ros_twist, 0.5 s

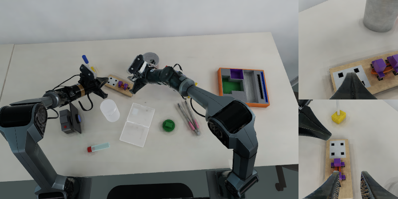R 432 51 129, 43 64 -64, 84 -54 2, 27. L 451 179 65, 59 -63 -51, -73 -68 0, 0. Camera 10 -5 860, 39 -1 -92, -5 -100 -1

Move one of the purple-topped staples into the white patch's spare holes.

right_twist: {linear: {x: 0.008, y: 0.046, z: -0.060}, angular: {x: 0.00, y: 0.02, z: 0.06}}
right_gripper: {position: 0.027}
left_twist: {linear: {x: 0.000, y: 0.000, z: 0.000}, angular: {x: 0.00, y: 0.00, z: 0.00}}
left_gripper: {position: 0.000}
